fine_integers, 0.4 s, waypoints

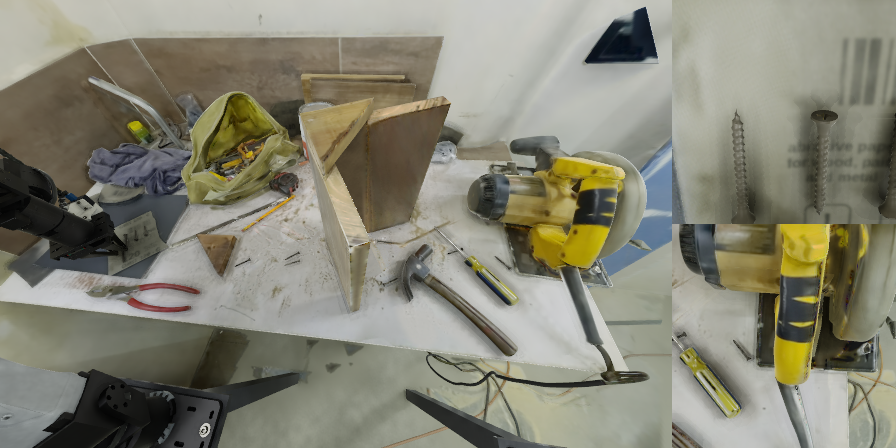R 279 -356 314, 46 1 -89, 0 -100 -1, 93. L 274 577 23, 8 6 -99, 64 -77 0, 18. Camera 112 12 457, 53 11 -84, 11 -99 -6
27901,-35584,31387,-30419,-9,-7414,9310,27372,57695,2273,-29197,-10556,-1501,1764

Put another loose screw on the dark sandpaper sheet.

27903,-35577,31400,-30414,-10,-7422,9320,27381,57453,4097,-29246,-10425,-1513,1759
